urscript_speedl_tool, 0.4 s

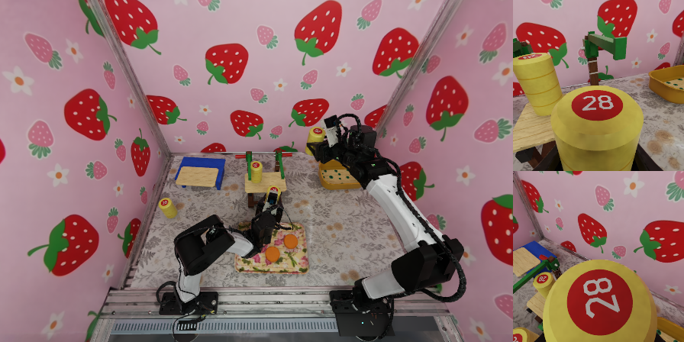R 213 519 566, -51 32 80, 84 -2 54, 56. L 63 742 469, 23 8 97, 97 8 -23, 56. Camera 893, 0 77 64, 100 0 0

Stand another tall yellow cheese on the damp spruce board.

speedl(in_tool([0.000, 0.000, 0.000, 0.00, 0.00, 0.00]), a=5) # right
rq_move(133) # right
speedl(in_tool([0.002, 0.002, 0.000, 0.00, 0.00, 0.00]), a=5) # left
rq_move(142) # left
